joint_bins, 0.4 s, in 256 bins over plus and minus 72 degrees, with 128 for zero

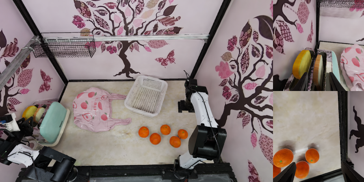R joints -11 91 82 -73 12 -3, 303 -391 186, 11 -21 -97, -16 -97 19, 82. L joints 72 63 39 -2 63 23, 229 526 260, 97 11 -20, 12 -99 2, 39. Camera -120 -63 913, 63 -1 -77, -2 -100 -1

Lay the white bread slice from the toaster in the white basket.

128 128 128 128 128 128 225 111 148 142 118 113 139 104
